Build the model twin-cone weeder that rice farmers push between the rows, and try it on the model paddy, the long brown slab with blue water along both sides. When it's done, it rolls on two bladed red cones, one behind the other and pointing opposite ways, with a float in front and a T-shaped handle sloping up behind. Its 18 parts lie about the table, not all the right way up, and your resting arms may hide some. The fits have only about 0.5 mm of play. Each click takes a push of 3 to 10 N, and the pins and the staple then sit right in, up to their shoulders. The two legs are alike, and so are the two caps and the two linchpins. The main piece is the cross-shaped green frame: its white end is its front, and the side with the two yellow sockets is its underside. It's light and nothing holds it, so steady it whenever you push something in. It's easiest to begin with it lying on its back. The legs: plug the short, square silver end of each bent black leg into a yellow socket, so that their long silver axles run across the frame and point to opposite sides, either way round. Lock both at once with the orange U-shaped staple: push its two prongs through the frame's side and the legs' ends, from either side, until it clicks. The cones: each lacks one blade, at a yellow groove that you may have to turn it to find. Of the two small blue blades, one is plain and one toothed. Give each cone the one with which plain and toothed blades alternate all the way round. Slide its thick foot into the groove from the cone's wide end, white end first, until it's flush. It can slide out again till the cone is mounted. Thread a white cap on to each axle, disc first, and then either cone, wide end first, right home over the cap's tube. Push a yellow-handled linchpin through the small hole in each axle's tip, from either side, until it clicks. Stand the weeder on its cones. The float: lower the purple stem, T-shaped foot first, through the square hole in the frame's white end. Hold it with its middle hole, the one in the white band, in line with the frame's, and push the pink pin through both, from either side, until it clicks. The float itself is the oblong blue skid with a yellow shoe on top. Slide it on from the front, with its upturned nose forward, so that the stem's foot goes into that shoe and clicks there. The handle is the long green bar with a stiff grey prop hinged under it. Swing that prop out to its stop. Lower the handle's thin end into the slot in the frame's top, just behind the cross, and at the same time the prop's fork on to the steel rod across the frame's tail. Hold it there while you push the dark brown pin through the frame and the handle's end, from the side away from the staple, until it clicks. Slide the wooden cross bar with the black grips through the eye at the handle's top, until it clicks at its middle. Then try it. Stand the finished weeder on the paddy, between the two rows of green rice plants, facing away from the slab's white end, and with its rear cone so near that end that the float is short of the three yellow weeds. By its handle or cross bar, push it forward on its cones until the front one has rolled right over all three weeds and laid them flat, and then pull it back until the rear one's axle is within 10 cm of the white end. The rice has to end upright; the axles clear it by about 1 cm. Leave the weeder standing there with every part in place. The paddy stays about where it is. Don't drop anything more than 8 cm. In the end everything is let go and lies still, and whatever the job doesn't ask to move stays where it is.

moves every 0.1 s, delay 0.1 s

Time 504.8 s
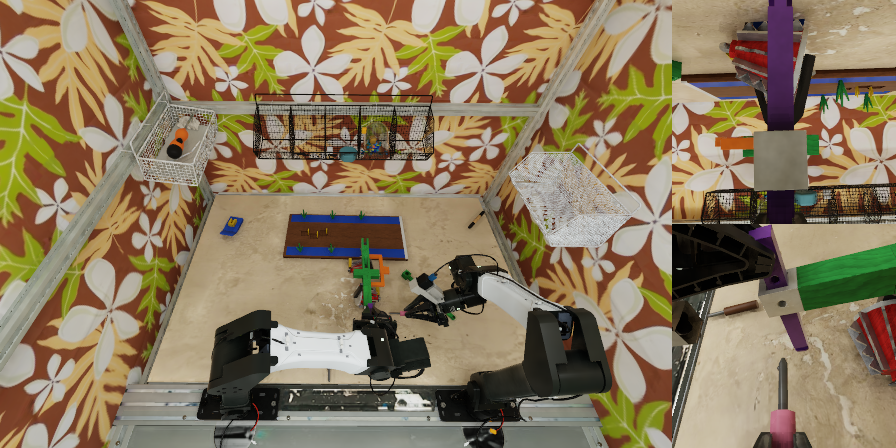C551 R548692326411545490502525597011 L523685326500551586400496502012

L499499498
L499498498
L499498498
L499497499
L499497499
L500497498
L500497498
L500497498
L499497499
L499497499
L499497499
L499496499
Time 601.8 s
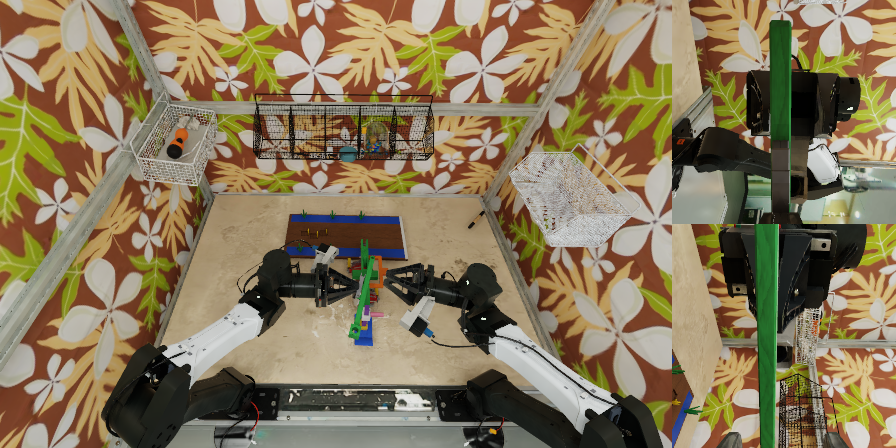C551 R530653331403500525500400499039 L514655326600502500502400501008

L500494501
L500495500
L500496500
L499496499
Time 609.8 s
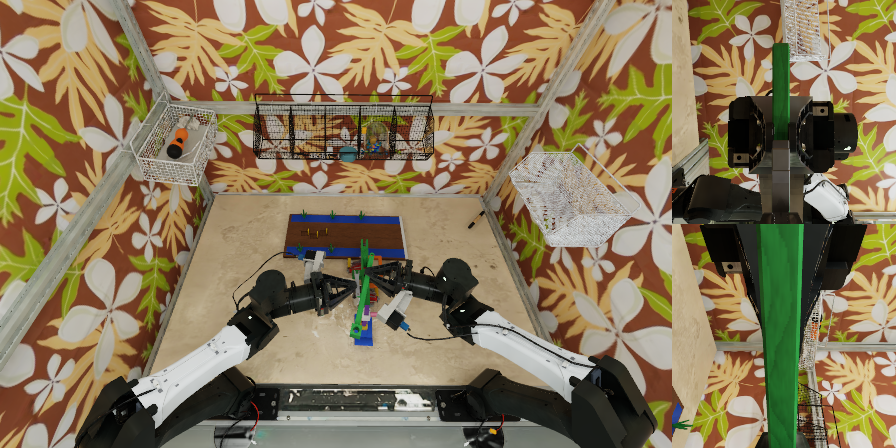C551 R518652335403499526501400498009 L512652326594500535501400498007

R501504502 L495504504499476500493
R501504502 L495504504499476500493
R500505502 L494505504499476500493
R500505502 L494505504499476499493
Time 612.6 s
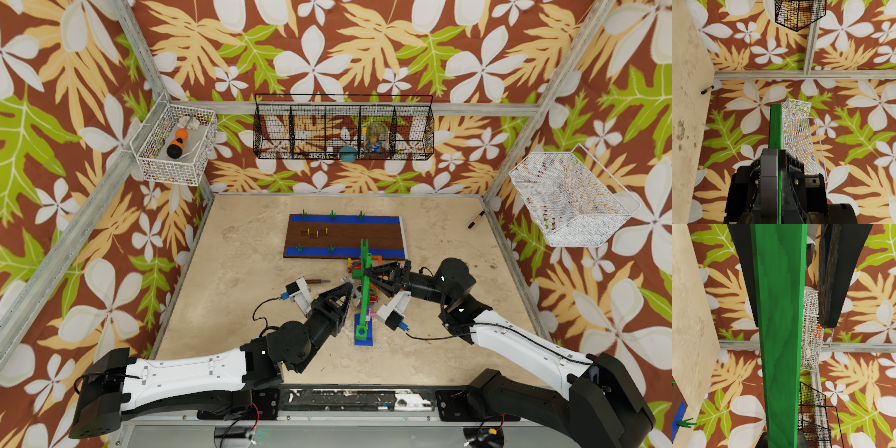C551 R518654335403500526499400498009 L508652325558498581499400499026

R502498499 L492505477500505501500
R502498500 L491506475500505502500
R503498500 L495506482500505502500
R503498501 L497510485499504504500
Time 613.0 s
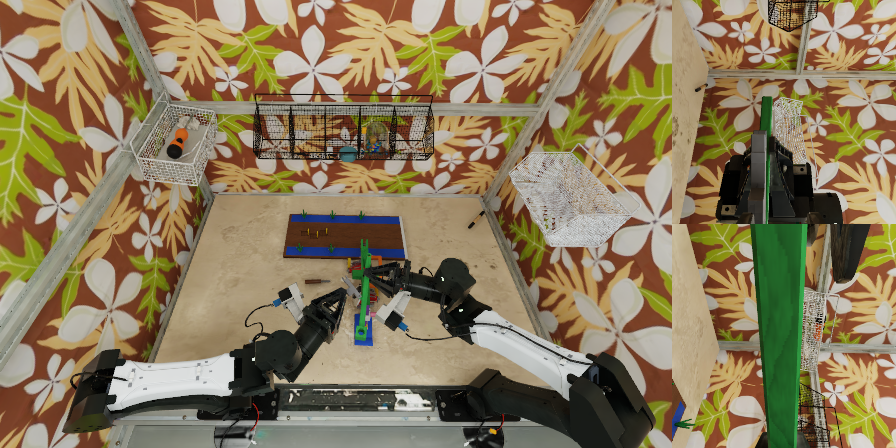C551 R518654335403500526499400497009 L504649320559495581494400498026

R503498500 L499516486499505506500
R503498500 L500518484499506507500
R503497500 L499516485499505506500
R503497500 L500515486499505506500
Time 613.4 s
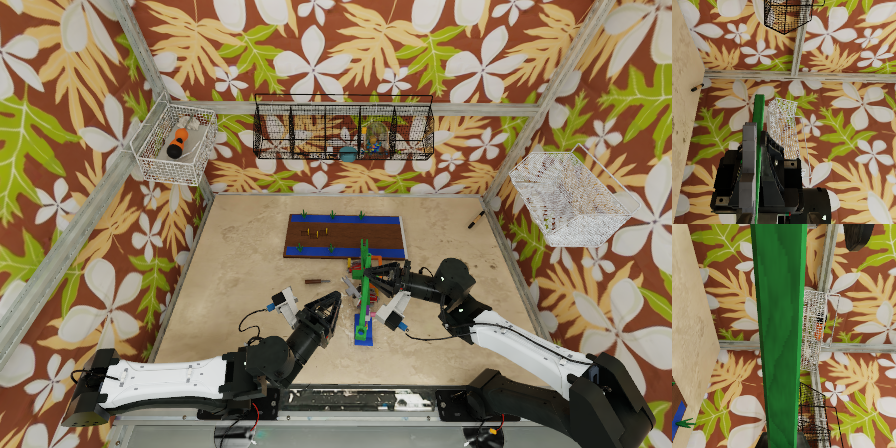C551 R518654335403500526499400498010 L502649317558495581494400498026

R503497500 L501516486500505507500
R503497500 L501516486500505507500
R503497500 L503516488500506507500
R503497500 L505515491500506507500
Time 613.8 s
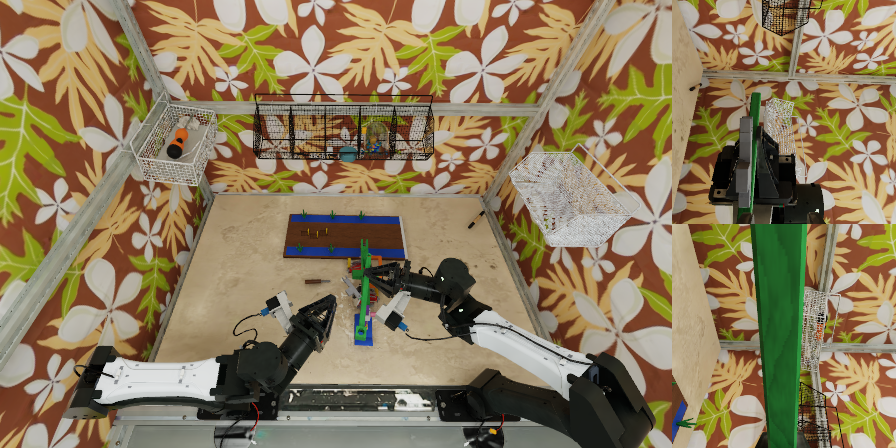C551 R518654335403501526499400498009 L500648315558495581493400499026

R503497500 L506516492500506507500
R503497500 L507515492500506506500
R502497499 L507514492500506506500
R501497499 L508514492500507506500
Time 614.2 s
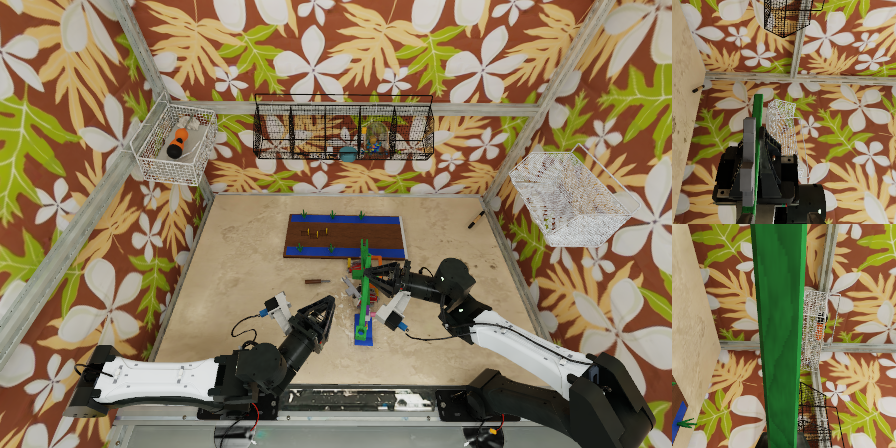C551 R518654335403501526499400499009 L499649315557496582494400499026

R501497499 L508514491500507505500
R501496499 L508513491500507505500
R501496499 L508513492500507505500
R501496499 L508512491500507505500
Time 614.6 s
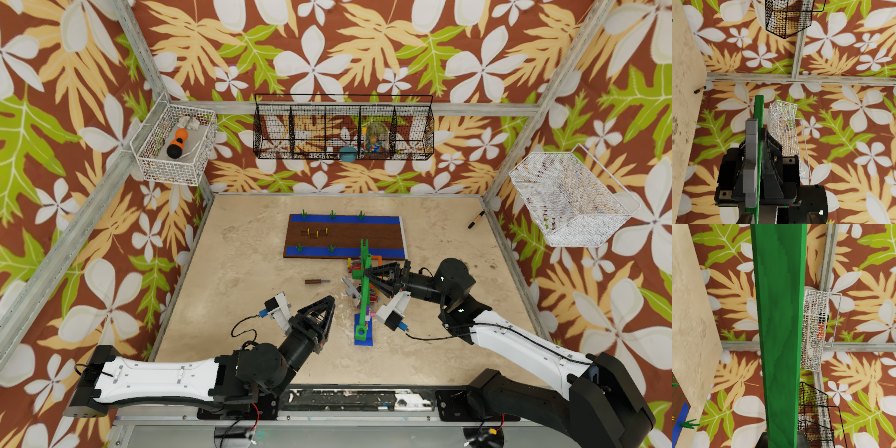C551 R518654335403501526499400499010 L499649315557496582495400499026

R501496499 L508512491500507505500
R501496499 L508512492500507505500
R501497499 L508512492500507505500
R501497499 L508512492500507505500
R501497499 L508512491500507505500
R501497500 L508512492500507505500
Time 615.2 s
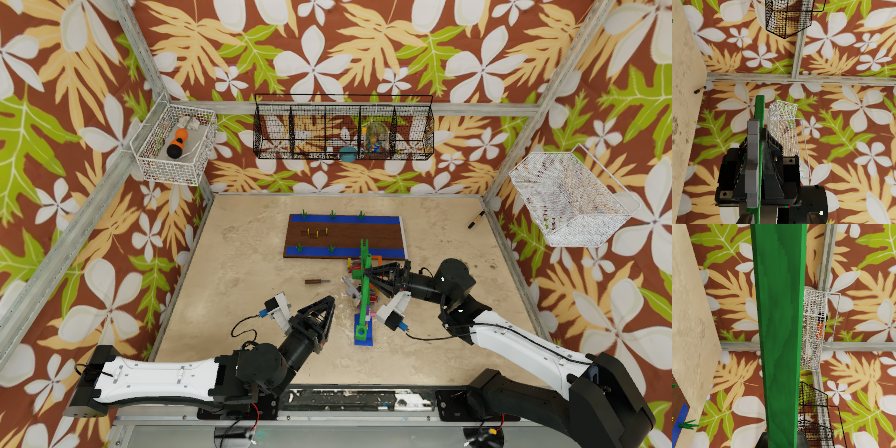C551 R518654335403500526500400500010 L499649315557496582495400499026

R501497500 L508512492500507505500
R501498500 L508512492500507505500
R501498500 L508512492500507505500
R501498500 L508512492500507505500
R501498500 L507511492500506504500
R501498500 L507510492500506504500
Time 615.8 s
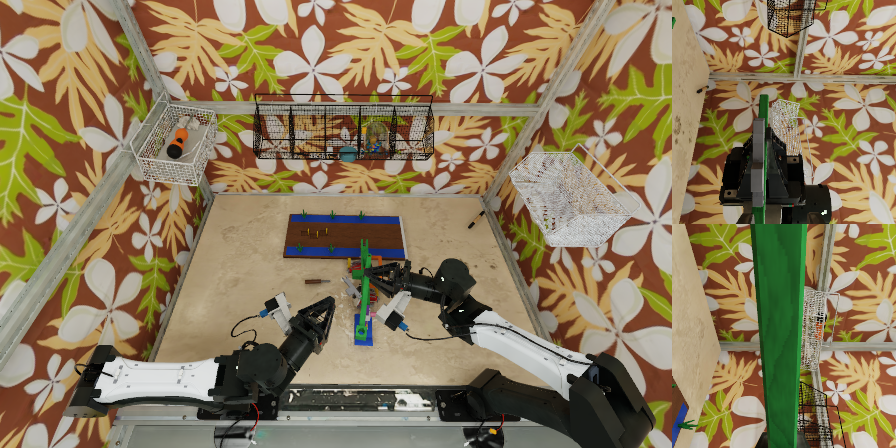C551 R518654335403500526500400499010 L499650315558497582496400499026

L507509493500506503500
L506508493500505503500
L506508493500505503500
L506508494500505503500
L506508494500505503500
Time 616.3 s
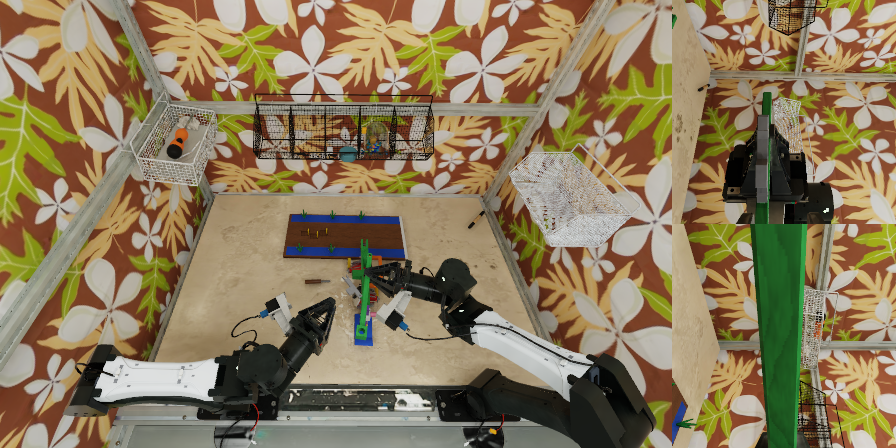C551 R518653335403500526500400499009 L499650315558497581496400499026

L506508494500505503500
R500501503492502500492 L504511497503506510500
R501503507485504500492 L502514500506506517500
R501505510478506500492 L501517501508507523500
R501505513475508500492 L502518502509508526500
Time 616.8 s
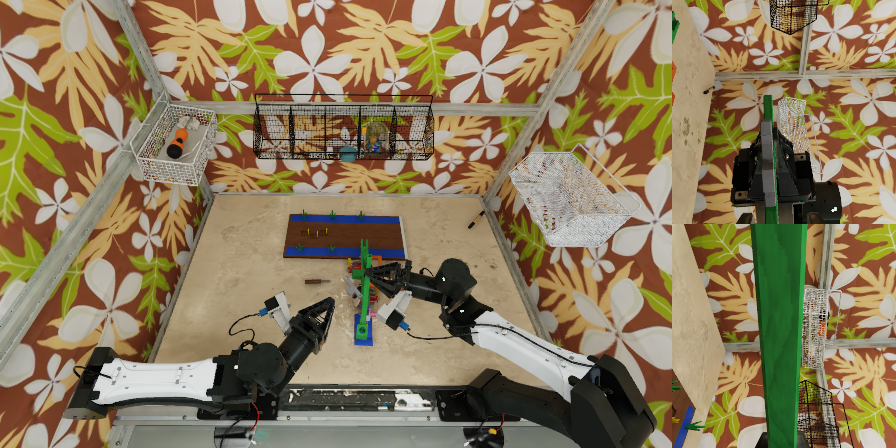C551 R518655336404503527501401512009 L498652316558500581508400494026

R501503516474510500492 L503519501509509528500
R501503516473511500492 L503517501509510528500
R501504515473511499492 L503515500509511528500
R501505515473512499492 L502512501509511527500
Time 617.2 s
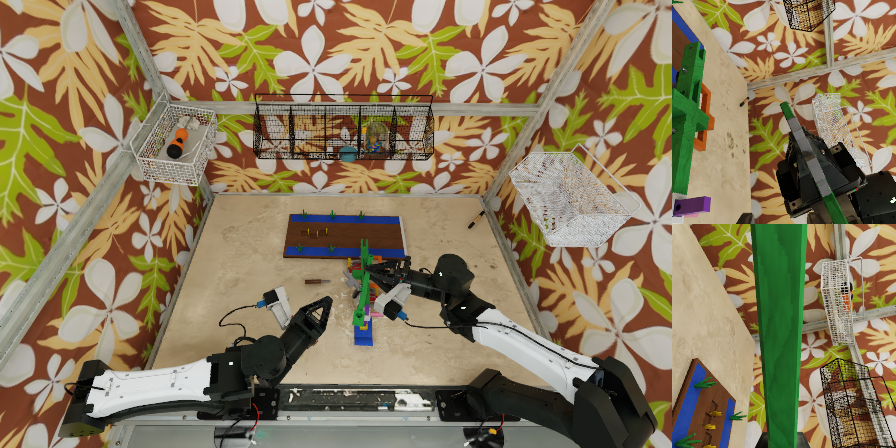C551 R519655339406509534503405532009 L496657319559508580530406487026

R501506514473512499492 L502512500508512527500
R500507513473512500492 L502512500507513527500
R500508512473512500492 L502512500506513527500
R499509512473512500492 L502513500506514527500
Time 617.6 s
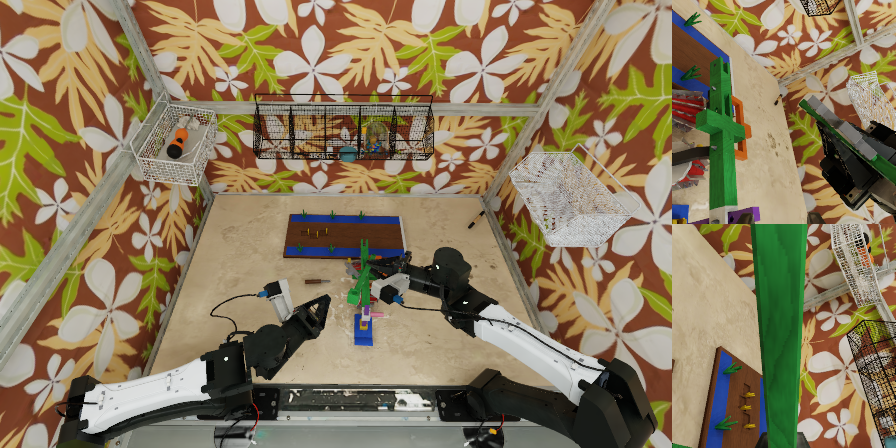C551 R520656344411518542509417555010 L494661323559519578555419478026

R499510513474512499492 L502515500506514527500
R498511513474512499492 L502516500505515527500
R499513513474513499492 L502516500504516527500
R499513512474513499492 L501514500504517527500
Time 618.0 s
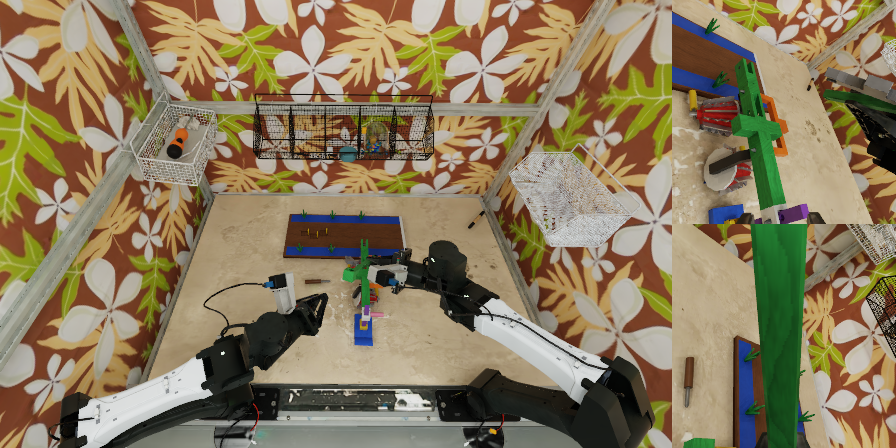C551 R520657347415526546516430569010 L492665325558529576570435471026

R499513512475514499492 L502514500503518526506
R499512512475514499492 L502515500502518525506
R499512511476514499492 L502515500501519524500
R500512511477515499492 L501514500501519524500
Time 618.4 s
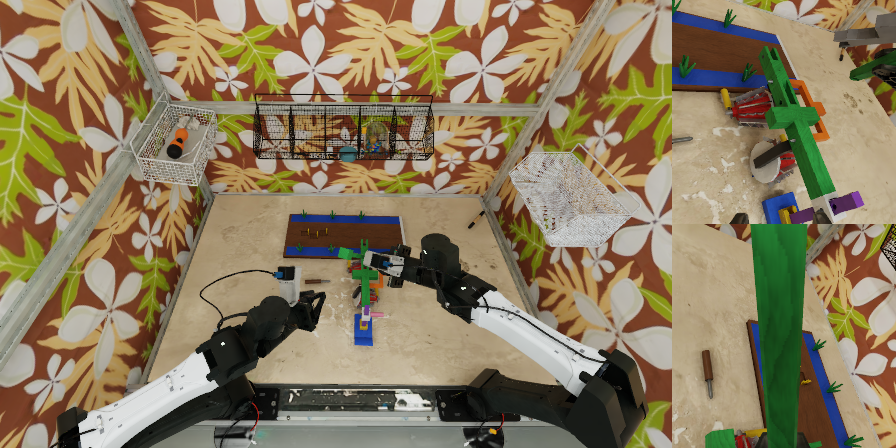C551 R521659351422537550527447580010 L490669329556542571581456463032

R500512510477515499492 L500513500501521523500
R500512510478515499492 L500513501500522522500
R500511510479516499492 L500513501499523521500
R500511509479516498492 L501513500498524520500
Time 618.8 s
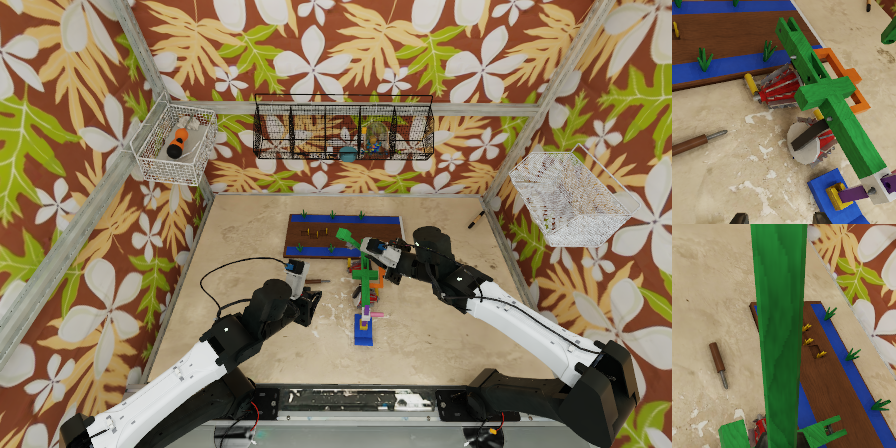C551 R521661354430547553541466585010 L487675334551558563585479451032

R500511510479517498492 L502512500498524518500
R501512511479518498492 L501513500497524517500
R502513511479520498492 L500512501497525515500
R502514511479520498492 L500512502496527513500
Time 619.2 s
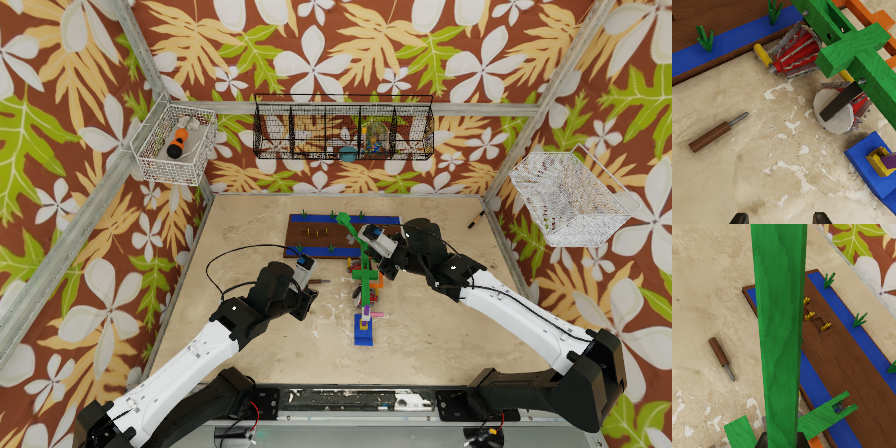C551 R521662358438556554554480582010 L485680337548569554579492440032

R502513511479521498492 L499514503495528511500
R502513511480521497492 L500514502494529510500
R503513510481522497492 L500514502493529507500
R503514508482522497492 L501513502493530504500
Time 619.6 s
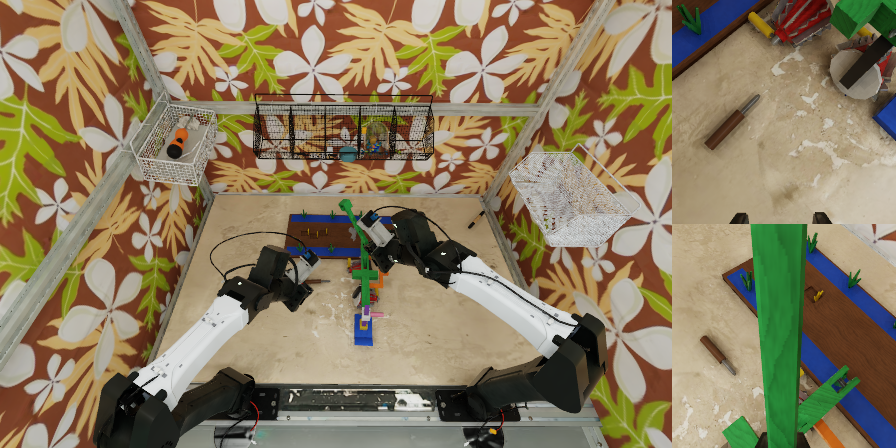C551 R521664362448566555569495572010 L481686342546579539566498425032

R504514508483522496492 L499514503493531501500
R504514508484523496492 L500515504493531498500
R504513509485523495492 L500515504493531494500
R505514509486523495492 L501514504494530490500
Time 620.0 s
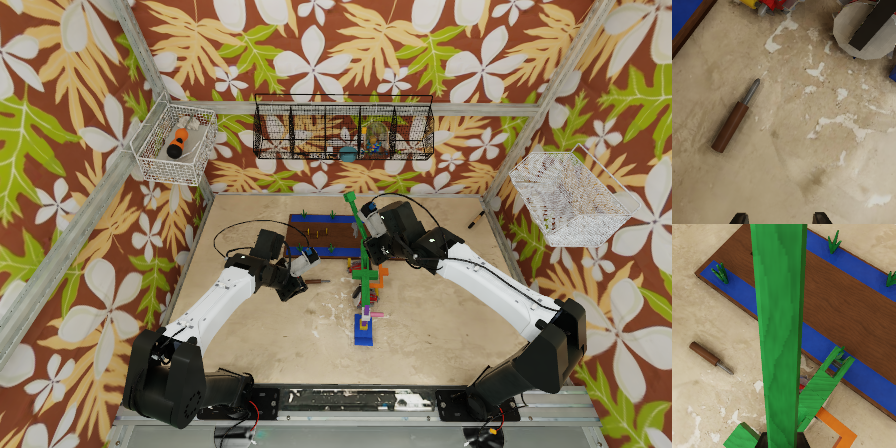C551 R522666366462575554585505553010 L476694348550584520545494411032

R505514509487523494492 L501513504495528485500
R506515508488523494492 L502512504496527482500
R506514507489523494492 L502511505498524478500
R507514506489523493492 L503509505500522476500
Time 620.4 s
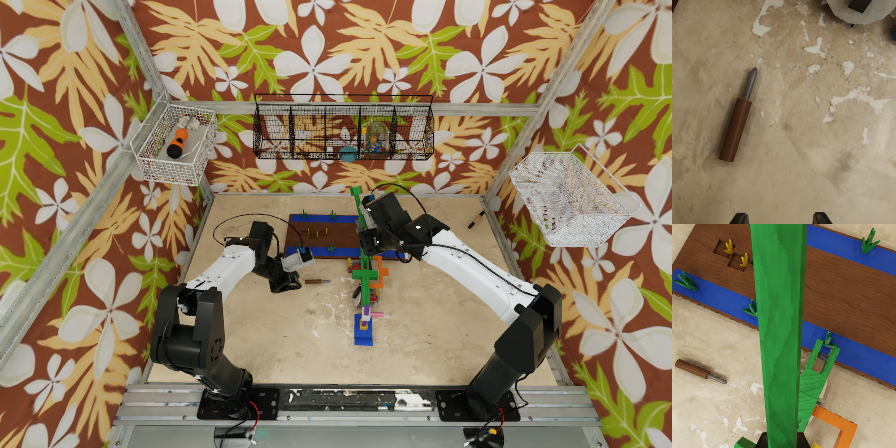C551 R522668370473581553593508535010 L473701353559581506526488404032

R507514507490524493492 L503507506503518473500
R507514507491523492492 L504505507505516471500
R507513502493517492492 L508499503504511475500
R508513500494515491492 L508497503505508476500
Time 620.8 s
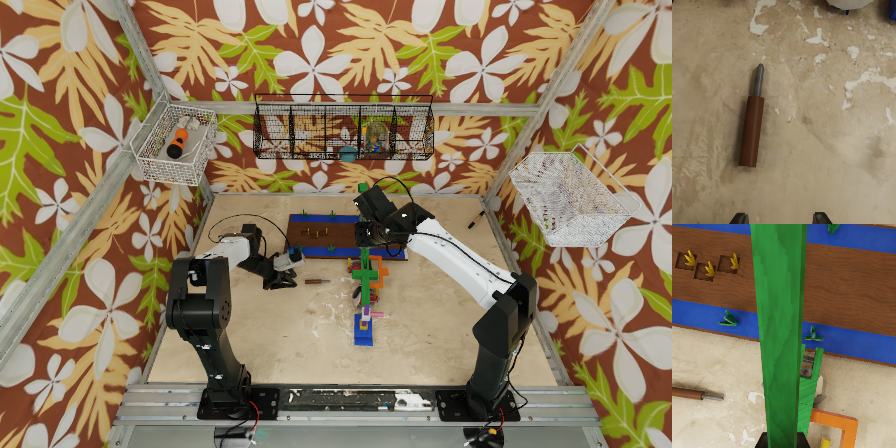C551 R522669374486585551599509513010 L469708358572569500510490401032

R508512499495514491492 L508494503506505477500
R506511501496514492492 L506496506505503477500
R505511500497510492492 L506495504503502481500
R506514497497506492492 L508493504503501482500
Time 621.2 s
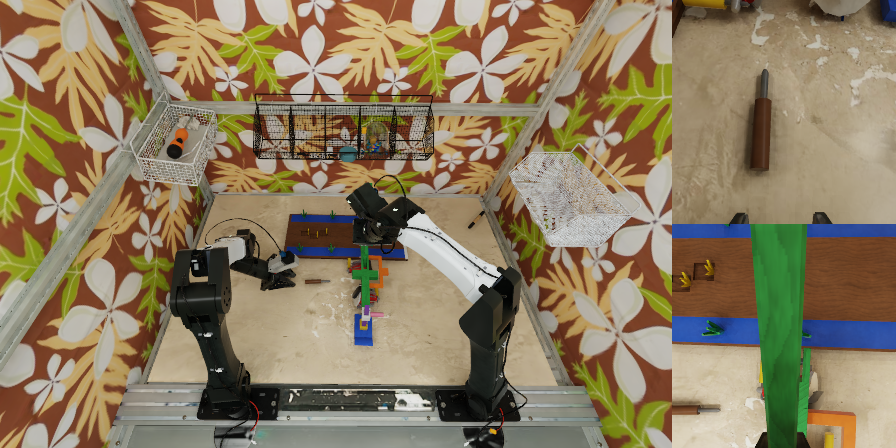C551 R523671375494587549600507499010 L468711360581559501504496400032

R505515497498503493492 L508491503503501483500
R503516497498501493492 L506492504502499484500
R503519497498500493492 L505494503501499484500
R502520498499500493492 L505493503501499484500
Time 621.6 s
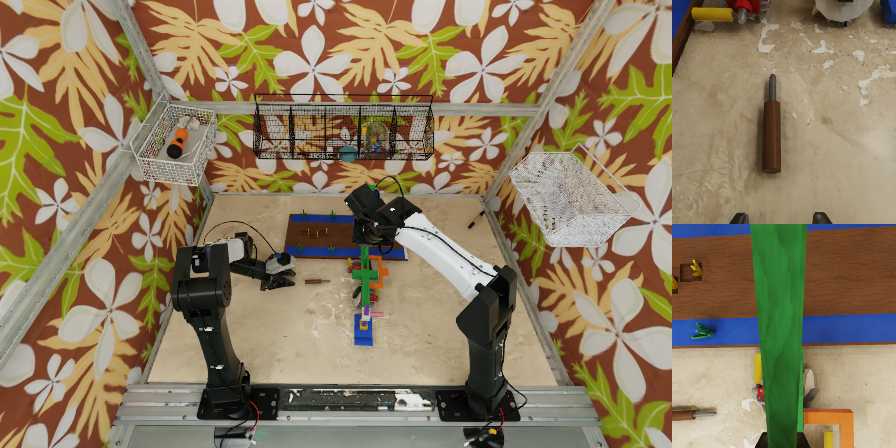C551 R524673375496588548600506497010 L468712361584553503503501400032

R501520499500499494492 L506494503501499484500
R501514500500499495492 L506492502500499486500
R500508500501499495492 L507490501499498488500
R500503500501499496492 L507489499498498489500
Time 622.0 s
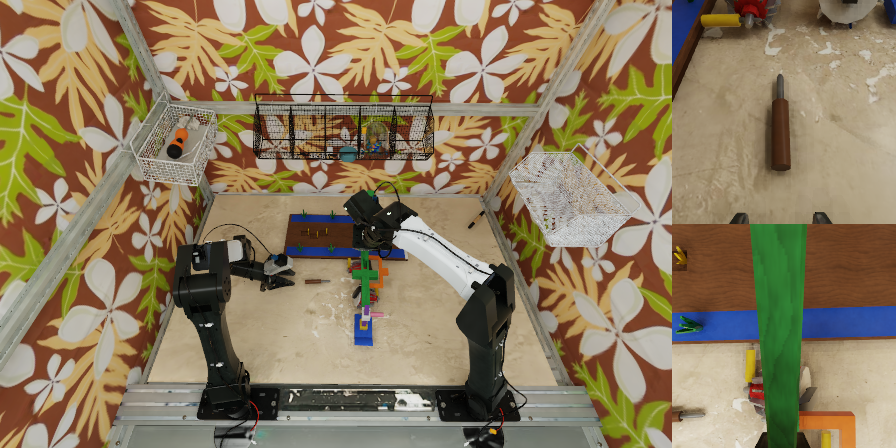C551 R524677375497588547600505497010 L467713362587549505503504400032

R501503500501499495492 L507489498497498490500
R501503499501499495492 L507490496495499490500
R501504499501499495492 L506490496495499491500
R501504499501499495492 L506490495494499491500
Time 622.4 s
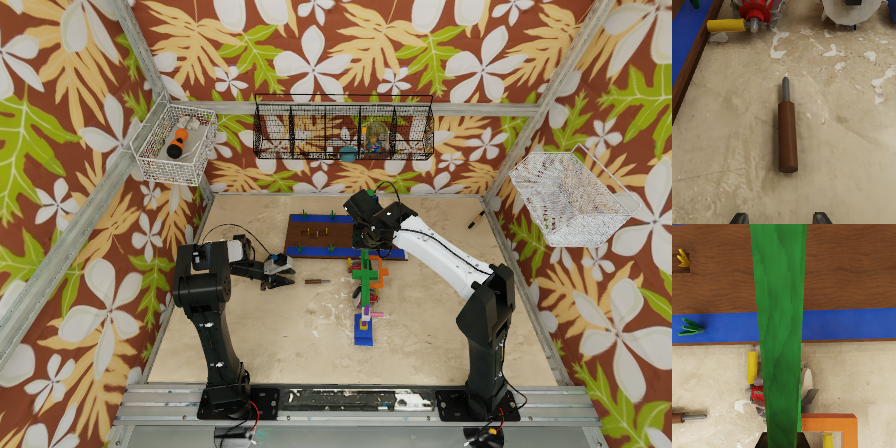C551 R524677375497588547600505497010 L468713363587548506503507400032

R501504499501499495492 L506491495494498491500
R502504498500499495492 L506491495494498491500
R502504498500499495492 L506491495494498491500
R502504498500499494492 L506491495494498491500
R502504498500499494492 L506491495494498491500
R502504498500499495492 L506491495494498491500
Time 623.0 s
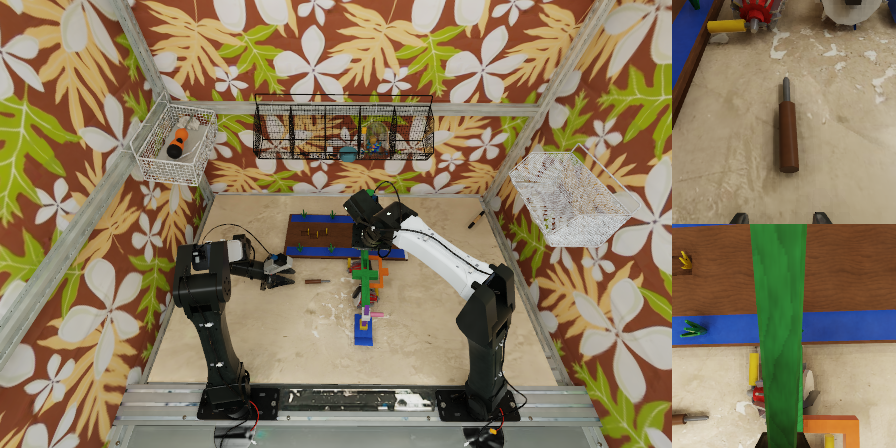C551 R524677375497588548600505497010 L468712363588548506503507400032

R502504498500499495492 L506492495494499491500
R502504498500499494492 L505494495494499493500
R502504498500499494492 L504496496495499495500
R502504498500499495492 L503496498497499497500
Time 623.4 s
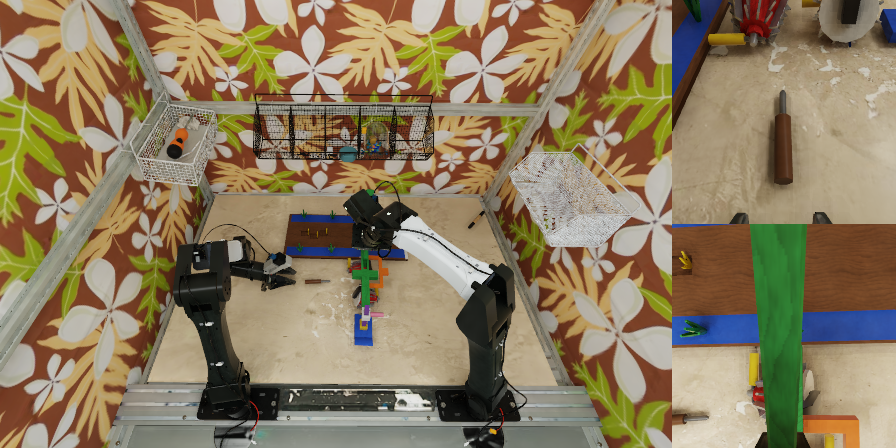C551 R524677375497588548600505497010 L469711362590543505504503400032

R502504498500499495492 L502496499498500497500
R502504498500499495492 L502497499
R502504498500499495492 L502497499
R502504498500499495492 L501497500
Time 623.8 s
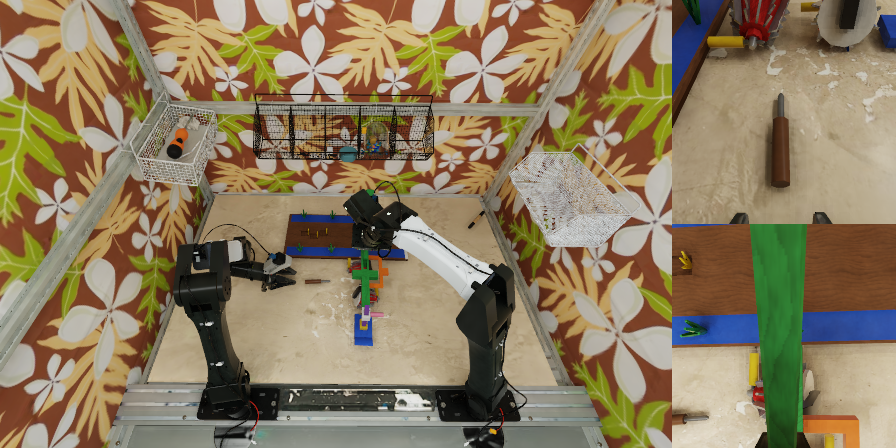C551 R524677375497588548600505497010 L469711362590542505504502400032

R502504498500499495492 L501497500
R501505498500499495492 L501497501
R502505498499499496492 L501497501
R502505498499499497492 L501497501
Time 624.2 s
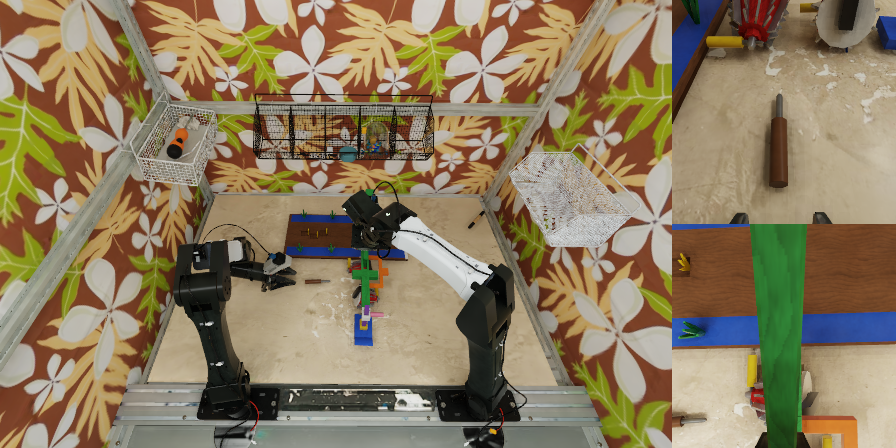C551 R524676375498587549600504497010 L469711362591542505505501400032

R502505498499499497492 L501498501
R502505498498499497492 L501498501
R502505498498499497492 L501498501
R502505498498499497492 L501498500
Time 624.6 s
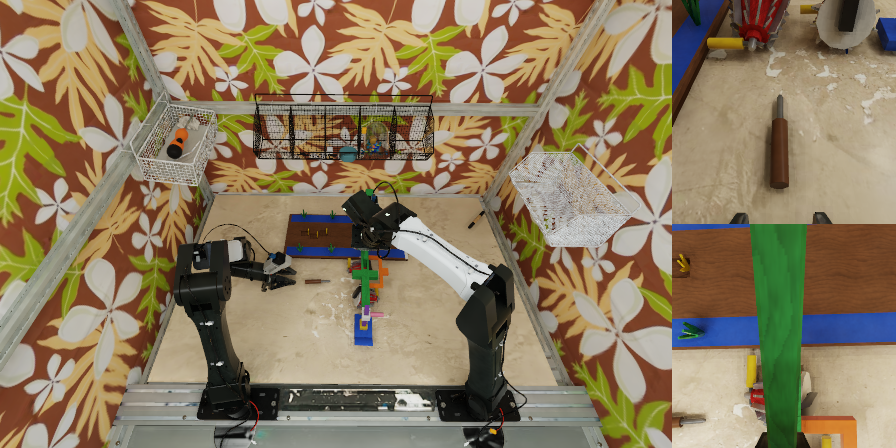C551 R524676375499587549600503497010 L469711362591542504504501400032

R501505498499499497492 L501498500
R501505499 L501498500
R501505499 L504500501
R501505499 L506502501
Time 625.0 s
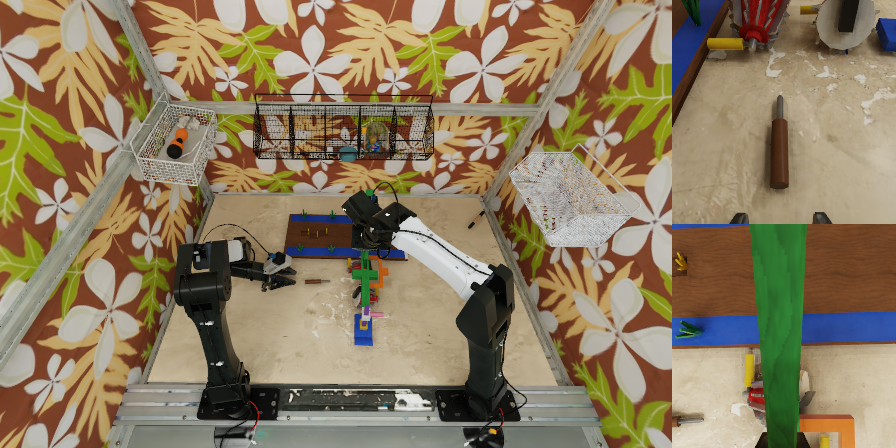C551 R524676375499587549600503497010 L469711362591542505505501400032

R501505499 L508504501
R501505499 L509505501
R501505499 L510506499
R500505499 L512507498
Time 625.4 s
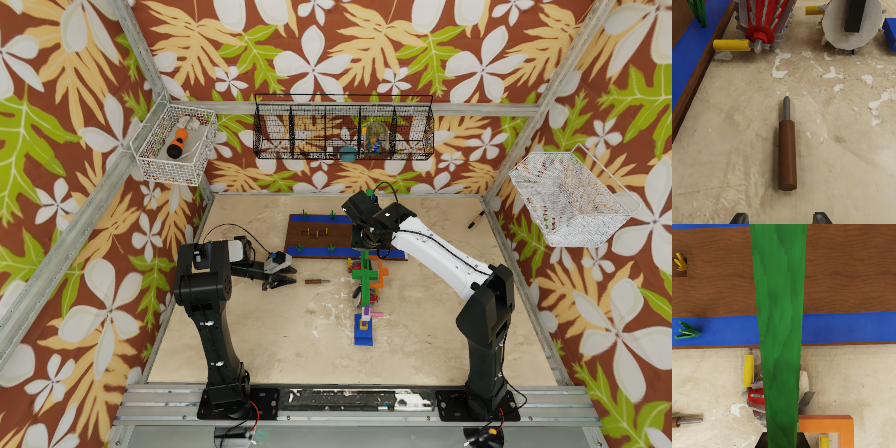C551 R524676375499587549600502497010 L470711363591541506505503400032

R500505499 L512508498
R500505499 L511507499
R500503499 L511508499
R501503499 L511508499
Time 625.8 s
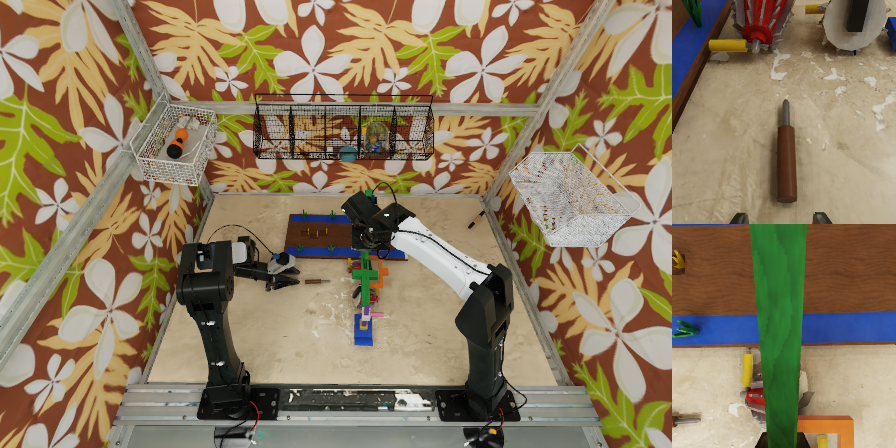C551 R524677375500587549600502497010 L472712363591541506505502400032

R501503499 L512509498
R500503499 L512508498
R500503499 L512508498
R500502499 L511508499
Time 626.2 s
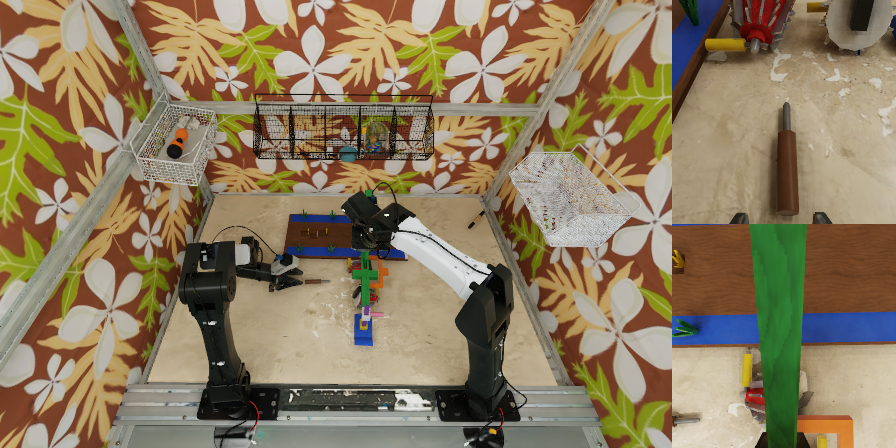C551 R524677375500587549600501498010 L474714363591541505505502400032

R501502499 L511507499
R501502499 L511507499
R501503500 L511508498
R500502500 L510507498
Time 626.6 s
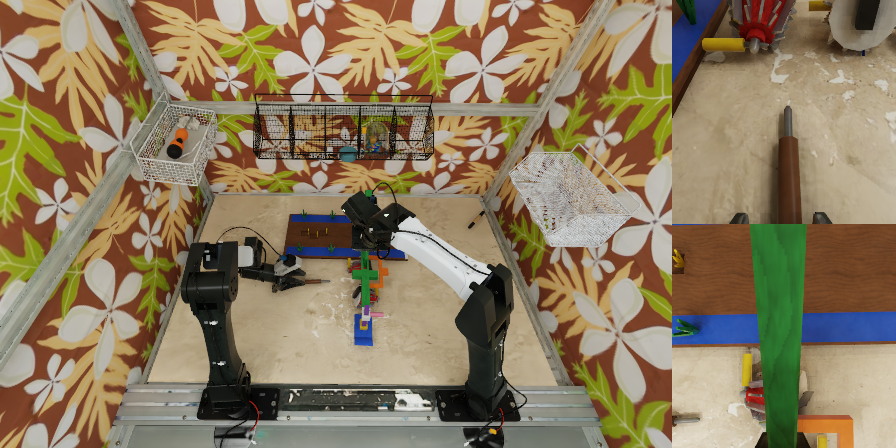C551 R524677375500587549600501498010 L477716364591541505505502400032

R501502499 L510507498
R500502499 L510507498
R500502500 L509506498
R501502500 L508507498
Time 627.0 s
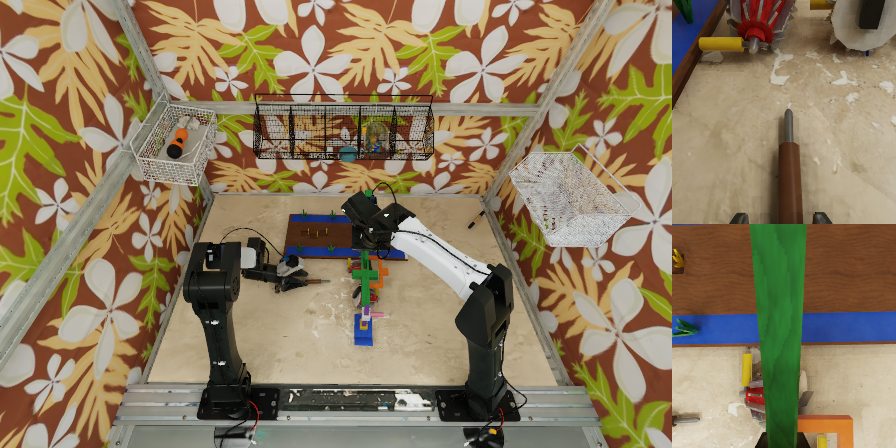C551 R524677375500587549600501498010 L478717364591541505505502400032

R501502500 L508508498
R500502500 L507510497
R500502500 L506511497
R500502500 L505509497
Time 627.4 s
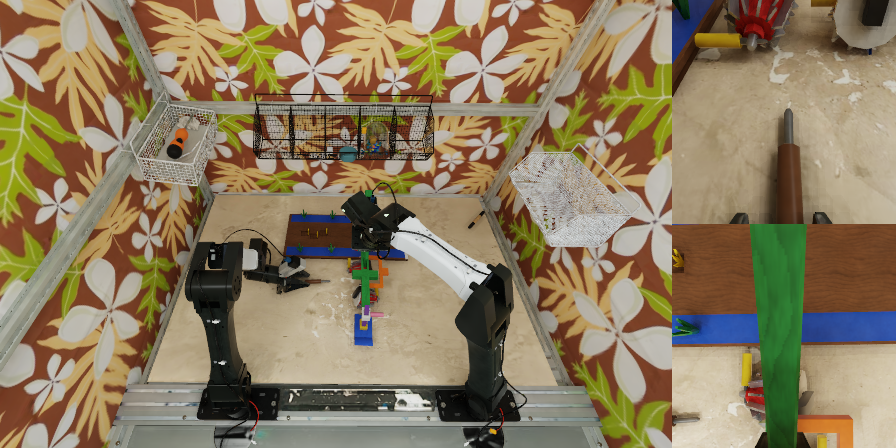C551 R524677375500587549600501498010 L479718364591540505506501400032

R501502500 L504508497
R500502500 L503509496
L503508496
L503509496
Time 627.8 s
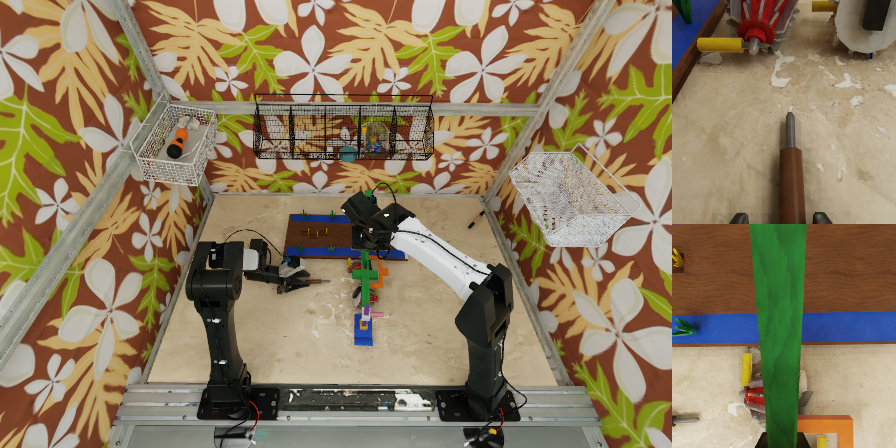C551 R524677375500588548600501498010 L480718364592539506506501400032

L503509496
L503509496
L503509496
L503509496
L502508496
L500500500500500500500
L500500500
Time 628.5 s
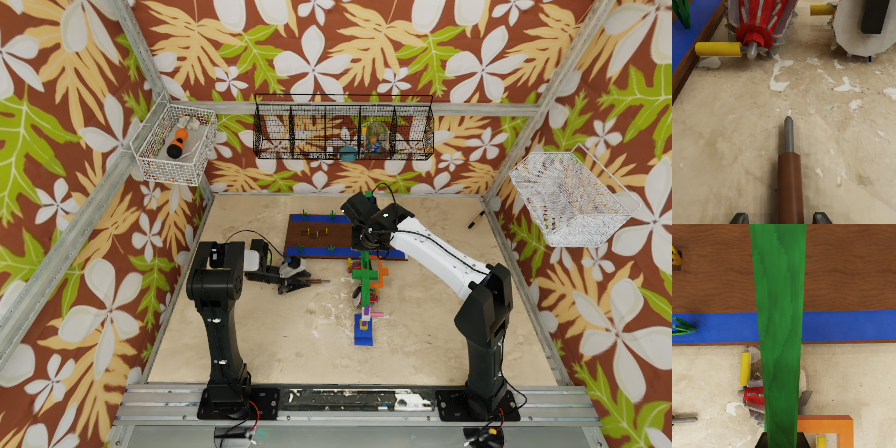C551 R524678375501588548600501498010 L480718364592538505505502400032

hold
hold
L500500500500500500468
L500500500500500500468
L500500500500500500487
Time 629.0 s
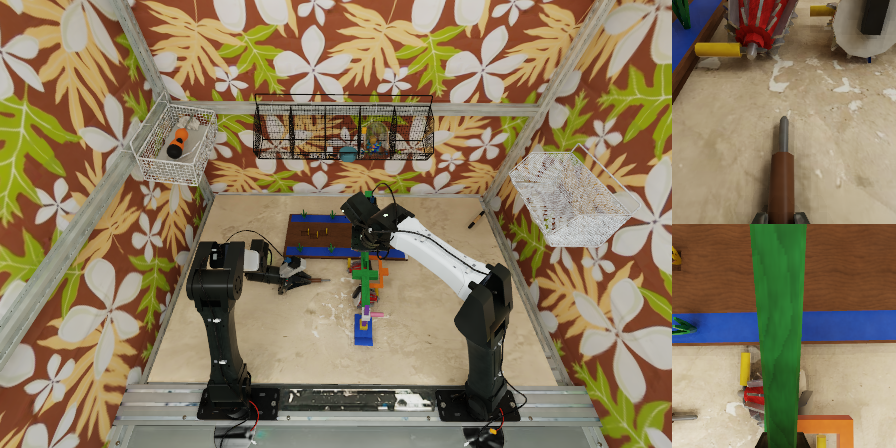C551 R524678375501588548600501498010 L480718364592538505505501400012

L500500500500500500489
L500500500500500500489
L499500500500500500489
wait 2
L500489500
L500478500
L503460498502500500490
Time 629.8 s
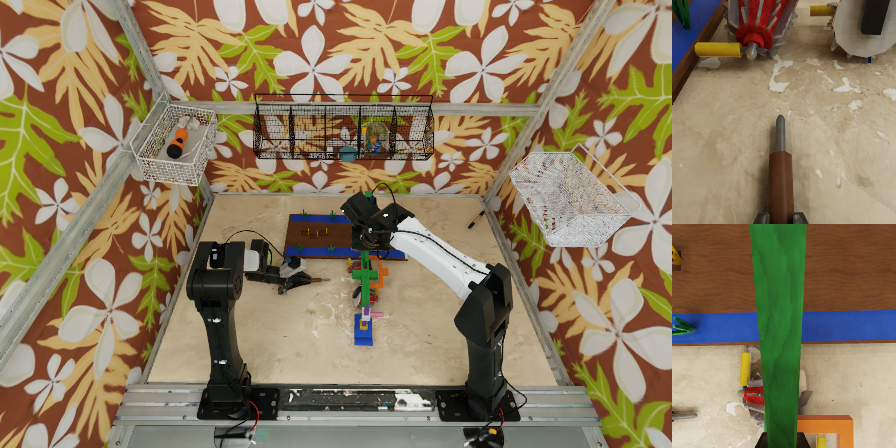C551 R524678375501588548600501498010 L480718364592538505505501400012

L506442497505501500490
L513428494510501500490
L518426489511502500490
L521434484511502500490
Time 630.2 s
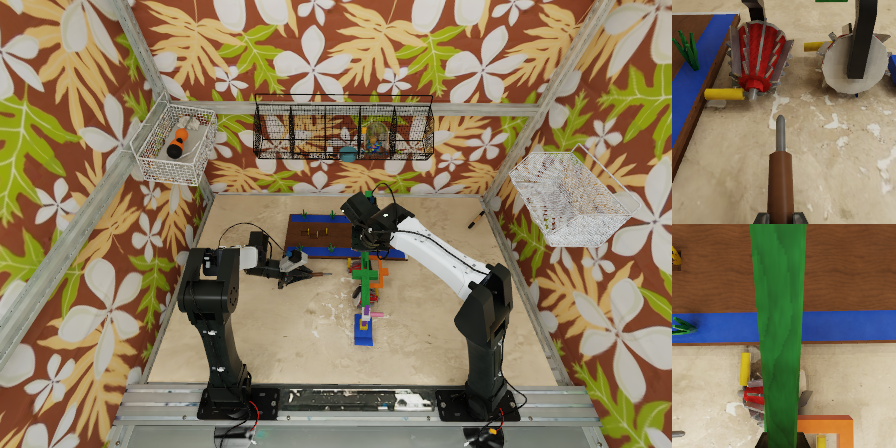C551 R524678375501588548600501498010 L484701362592538507503509400012

L521443484510501499490
L520452484510501499490
L520455487512500499490
L523457487515501499490
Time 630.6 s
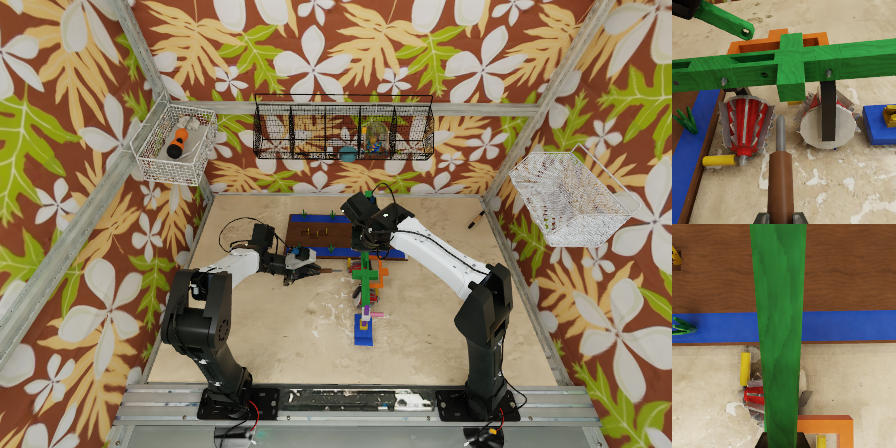C551 R524678375501588548600501498010 L491687355592538506500517401012

L525458487518501499490
L529464485521501499490
L530470486522500499490
L527475489521500498490
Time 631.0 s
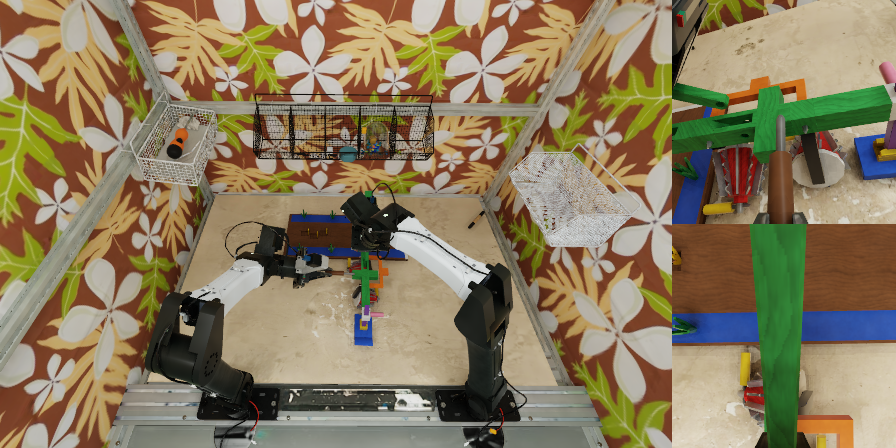C551 R524678375501588548600501498010 L501680347592538507495530405012

L516478500517498498490
L511485505515497497490
L509490504513497497490
L510493500513499497490
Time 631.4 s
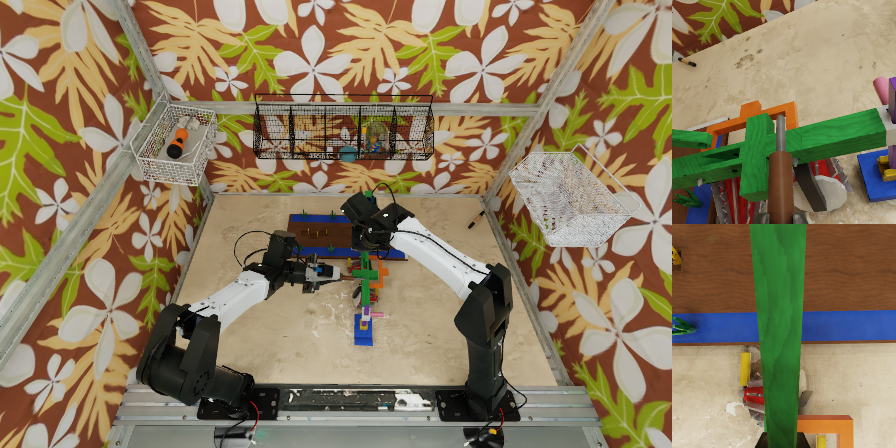C551 R524678375501588548600501498010 L506681345592538510494539408012

L509490501513499497490
L508487504513499496490
L507487504512499496490
L507487503511499496490
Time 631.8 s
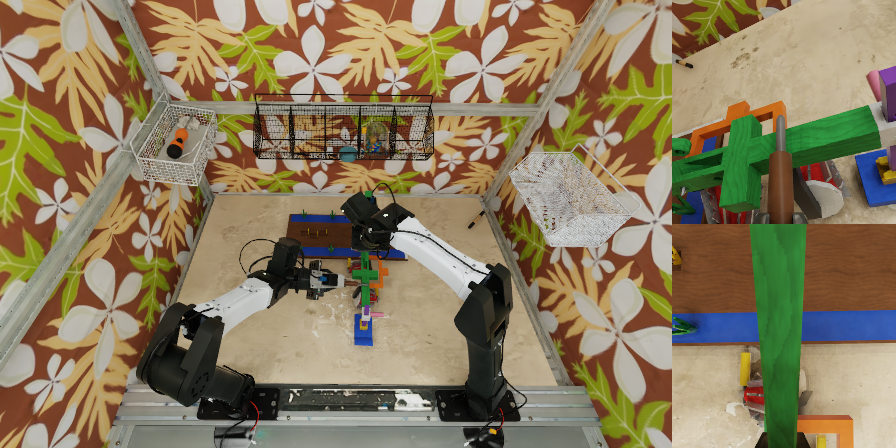C551 R524678375501588548600501498010 L508684343592537511493543410012

L507488503511499497490
L507489503510499497490
L505488504509499497490
L503487505508499497490
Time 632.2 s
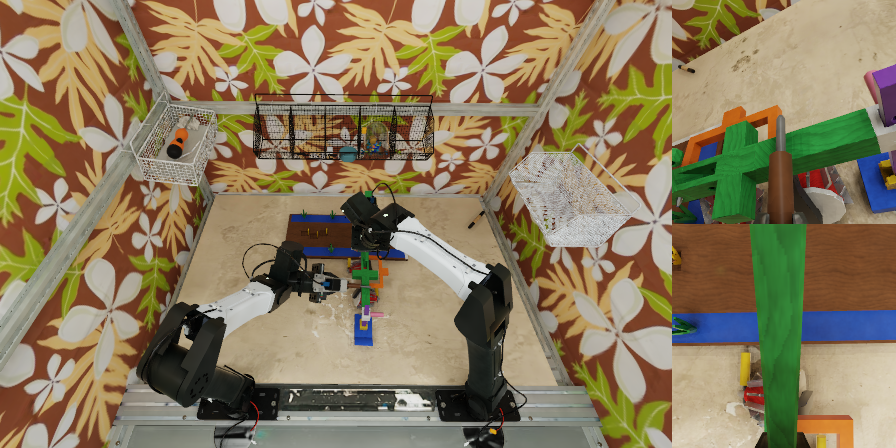C551 R524678375501588548600501498010 L510685342592537512493547412012

L502486506507499497490
L502487505506499497490
L501487504506499497490
L501487504506499497490
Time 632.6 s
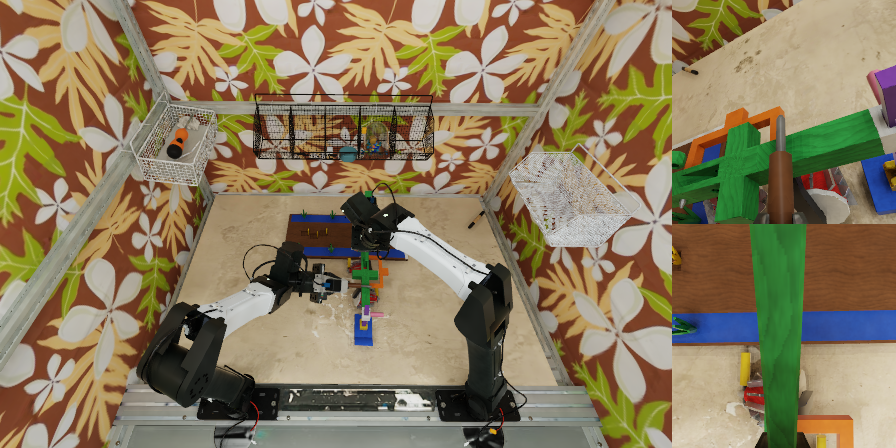C551 R524678375501588548600501498010 L510685343592536513493548413012

L501487504505499497490
L502487504506499497490
L502486504506499497490
L501487504505499497490
